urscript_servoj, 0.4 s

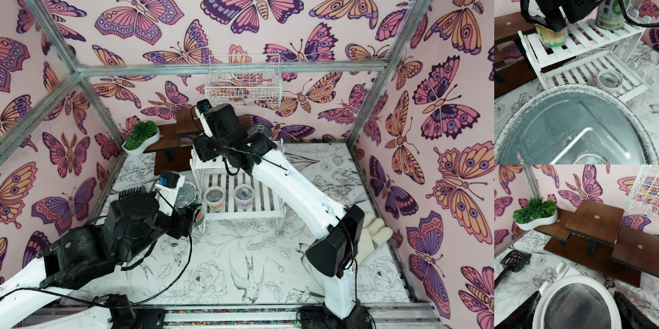R joints 43 114 124 -41 7 3, 429 67 343, 70 50 -51, 58 -82 1, 70. L joints -54 56 63 -41 -24 -13, 232 106 308, 78 -38 -50, -45 -90 -1, 73. Camera -53 -51 802, 64 0 -77, -1 -100 -1
servoj([0.7559, 1.9947, 2.1624, -0.7099, 0.1246, 0.0606]) # right
rq_move(62) # right
servoj([-0.9410, 0.9700, 1.1039, -0.7107, -0.4205, -0.2315]) # left
rq_move(54) # left

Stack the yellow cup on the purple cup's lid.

servoj([0.7413, 1.7879, 2.0117, -0.7566, 0.1017, 0.0439]) # right
rq_move(77) # right
rq_move(68) # left
